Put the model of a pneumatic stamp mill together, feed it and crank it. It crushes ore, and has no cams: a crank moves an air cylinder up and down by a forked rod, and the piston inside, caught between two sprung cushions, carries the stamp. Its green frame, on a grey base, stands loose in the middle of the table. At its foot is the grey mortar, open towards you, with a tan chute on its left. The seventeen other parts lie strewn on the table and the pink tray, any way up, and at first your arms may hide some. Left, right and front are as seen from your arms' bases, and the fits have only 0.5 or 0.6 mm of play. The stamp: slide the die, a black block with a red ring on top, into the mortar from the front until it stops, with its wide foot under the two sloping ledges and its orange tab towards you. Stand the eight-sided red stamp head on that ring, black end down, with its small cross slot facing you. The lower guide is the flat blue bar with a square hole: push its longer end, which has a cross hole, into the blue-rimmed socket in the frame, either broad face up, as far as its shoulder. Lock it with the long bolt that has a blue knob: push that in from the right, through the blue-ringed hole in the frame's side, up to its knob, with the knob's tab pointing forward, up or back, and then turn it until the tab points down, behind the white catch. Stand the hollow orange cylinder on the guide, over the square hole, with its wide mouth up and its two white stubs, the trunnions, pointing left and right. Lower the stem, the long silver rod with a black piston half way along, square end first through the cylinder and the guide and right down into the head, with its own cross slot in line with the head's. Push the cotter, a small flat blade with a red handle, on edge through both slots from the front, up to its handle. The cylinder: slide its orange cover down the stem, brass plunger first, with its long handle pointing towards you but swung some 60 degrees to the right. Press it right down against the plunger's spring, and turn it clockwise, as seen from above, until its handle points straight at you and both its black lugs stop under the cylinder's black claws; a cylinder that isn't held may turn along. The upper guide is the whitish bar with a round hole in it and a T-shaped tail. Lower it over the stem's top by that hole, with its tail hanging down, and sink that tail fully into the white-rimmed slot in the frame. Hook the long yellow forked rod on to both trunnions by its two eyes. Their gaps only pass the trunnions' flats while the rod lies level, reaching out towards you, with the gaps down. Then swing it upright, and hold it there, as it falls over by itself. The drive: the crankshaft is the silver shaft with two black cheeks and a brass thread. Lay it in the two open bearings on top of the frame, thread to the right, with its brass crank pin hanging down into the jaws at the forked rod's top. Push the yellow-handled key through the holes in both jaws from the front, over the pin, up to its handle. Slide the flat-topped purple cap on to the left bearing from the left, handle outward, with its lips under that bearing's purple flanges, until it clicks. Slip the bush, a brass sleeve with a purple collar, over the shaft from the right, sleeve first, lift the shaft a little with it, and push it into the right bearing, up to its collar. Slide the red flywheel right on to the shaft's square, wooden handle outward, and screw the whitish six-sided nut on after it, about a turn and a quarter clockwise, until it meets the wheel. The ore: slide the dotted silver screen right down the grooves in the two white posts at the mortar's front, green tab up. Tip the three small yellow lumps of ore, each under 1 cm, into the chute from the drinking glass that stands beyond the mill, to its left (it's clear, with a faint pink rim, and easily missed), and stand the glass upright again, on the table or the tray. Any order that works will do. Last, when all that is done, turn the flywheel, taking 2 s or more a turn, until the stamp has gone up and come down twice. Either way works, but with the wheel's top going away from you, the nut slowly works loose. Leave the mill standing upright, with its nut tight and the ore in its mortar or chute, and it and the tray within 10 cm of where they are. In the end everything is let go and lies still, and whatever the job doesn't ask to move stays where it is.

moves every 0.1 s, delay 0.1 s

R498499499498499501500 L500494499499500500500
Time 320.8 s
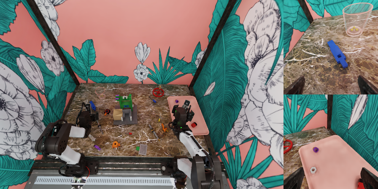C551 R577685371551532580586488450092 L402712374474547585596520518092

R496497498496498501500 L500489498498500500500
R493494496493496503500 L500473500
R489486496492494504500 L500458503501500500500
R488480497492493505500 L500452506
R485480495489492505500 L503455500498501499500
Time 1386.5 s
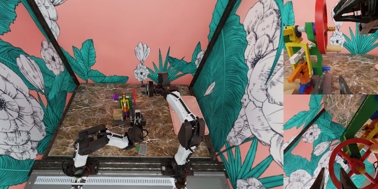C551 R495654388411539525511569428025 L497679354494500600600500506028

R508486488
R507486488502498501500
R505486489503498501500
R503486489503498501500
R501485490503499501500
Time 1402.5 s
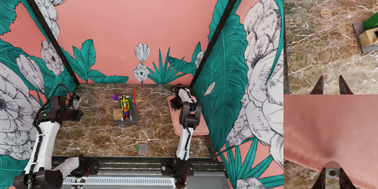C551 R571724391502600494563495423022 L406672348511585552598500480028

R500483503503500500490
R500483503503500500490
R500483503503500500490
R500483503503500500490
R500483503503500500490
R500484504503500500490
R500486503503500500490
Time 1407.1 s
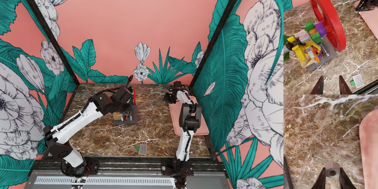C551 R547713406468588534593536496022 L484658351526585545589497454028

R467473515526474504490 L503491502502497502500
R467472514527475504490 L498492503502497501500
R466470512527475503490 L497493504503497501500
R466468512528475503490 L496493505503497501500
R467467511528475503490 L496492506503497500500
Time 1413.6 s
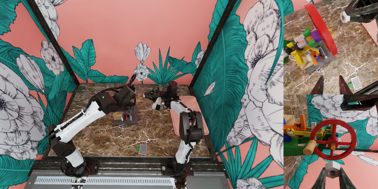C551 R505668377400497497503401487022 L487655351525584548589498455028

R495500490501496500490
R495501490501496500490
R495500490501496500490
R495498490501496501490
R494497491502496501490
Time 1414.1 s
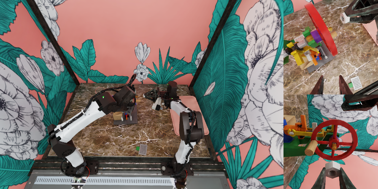C551 R505668376400497497503401488022 L487655351525584548589498455028

R494496491502496501490
R494496491502496501490
R495497491502496501490
R495499490501496501490
R495499490501496500490
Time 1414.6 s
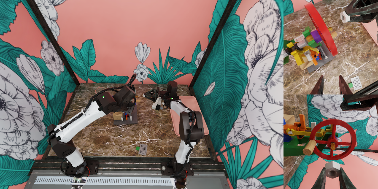C551 R505667377400497497503401487022 L487655351525584548589498455028

R495501490501496500490
R495501490501496500490
R495500490501496500490
R494499490501496500490
R494497491502496501490
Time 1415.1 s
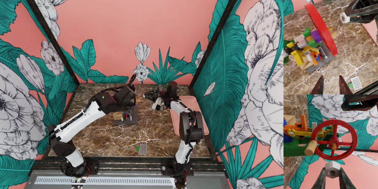C551 R505668376400497497503401488022 L487655351525584548589498455028

R495496491502496501490
R495495491503496501490
R495495491502496501490
R495496491502496501490
R494497491502496501490
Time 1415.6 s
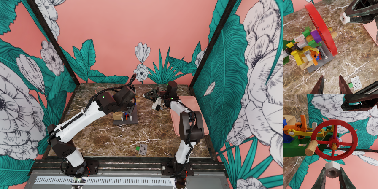C551 R505668376400497497503401488022 L487655351525584548589498455028

R495497491502496501490
R495498490501496501490
R495499490501496500490
R495500490501496500490
R495501490501496500490
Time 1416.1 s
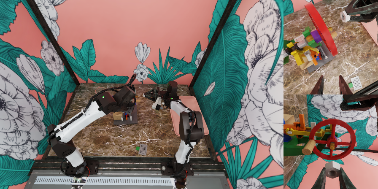C551 R505667377400497497503401487022 L487655351525584548589498455028

R495500490501496500490
R494499490501496500490
R494497491502496501490
R495495491502496501490
R495495491503496501490
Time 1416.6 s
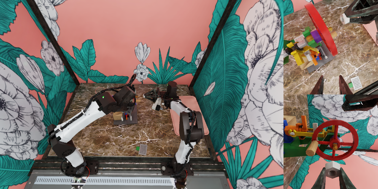C551 R505669376400498497503401489022 L487655351525584548589498455028

R495495491503496501490
R494496491502496501490
R494496491502496501490
R495497491502496501490
R495498491502496501490
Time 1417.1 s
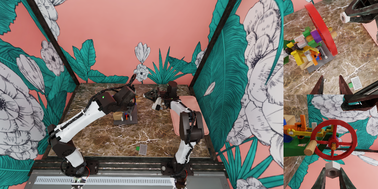C551 R505668376400497497503401488022 L487655351525584548589498455028

R495499490501496500490
R495500490501496500490
R495501490500496500490
R495499490501496500490
R495498491501496501490
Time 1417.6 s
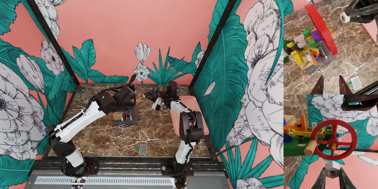C551 R505668376400497497503401488022 L487655351525584548589498455028

R494496491502496501490
R494496491502496501490
R495496491502496501490
R495497491502496501490
R495498490502496501490
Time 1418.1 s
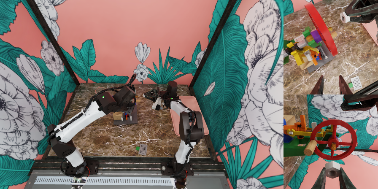C551 R505668376400497497503401488022 L487655351525584548589498455028

R495499490501496500490
R495500490501496500490
R495501490501496500490
R495500490501496500490
R495498491501496501490
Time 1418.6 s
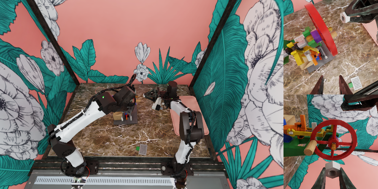C551 R505668376400497497503401488022 L487655351525584548589498455028

R495497491502496501490
R494496491502496501490
R494496491502496501490
R495497491502496501490
R495498491501496500490
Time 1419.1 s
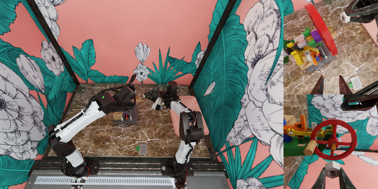C551 R505668376400497497503401488022 L487655351525584548589498455028

R495499490501496500490
R495500490501496500490
R495499490501496500490
R495497491502496501490
R495495491503496501490
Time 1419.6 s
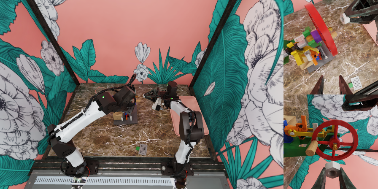C551 R505669376400498496503401489022 L487655351525584548589498455028

R494494491503496501490
R495494491503496501490
R495495491502496501490
R495496491502496501490
R495496491502496501490
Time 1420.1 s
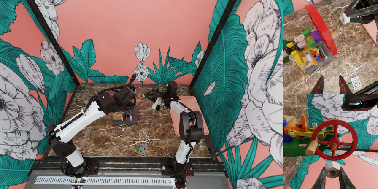C551 R505668376400497497503401488022 L487655351525584548589498455028

R494496491502496501490
R495497491502496501490
R495498490502496501490
R495499490501496500490
R495500490501496500490
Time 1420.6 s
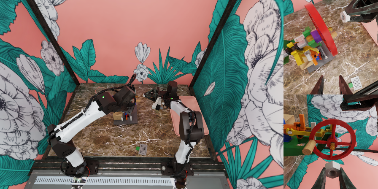C551 R505667377400497497503401487022 L487655351525584548589498455028

R495501490500496500490
R495500490501496500490
R495498491501496500490
R495497491502496501490
R495495491502496501490
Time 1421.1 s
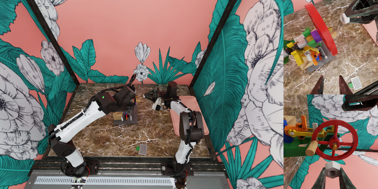C551 R505669376400498496503401489022 L487655351525584548589498455028

R492495492503496501490
R490496492502497501490
R487496492502496501490
R486497491502497501490
R486499492501497501490
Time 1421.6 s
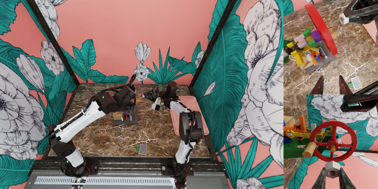C551 R503668376400497495503401488022 L487655351525584548589498455028

R486502493
R486503494
R486504494
R486506494
R487507495
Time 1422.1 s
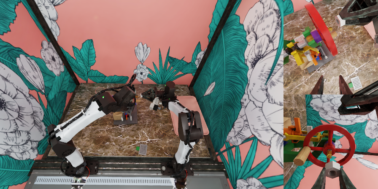C551 R500666375400497494504401486022 L487655351525584548589498455028

R490508496
R493508496
R494508496
R495508496
R495508496
R495508496
R495508496
R495508496
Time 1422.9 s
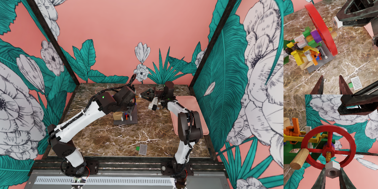C551 R498666374400496494504401486022 L487655351525584548589498455028

R495507496
R496506498
R498505500
R499504501
R499505501
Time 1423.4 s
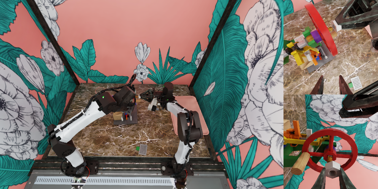C551 R497666373400496493505401486022 L487655351525584548589498455028

R499505501
R499505501
R499505501
R499505501
R499504501
R500503500
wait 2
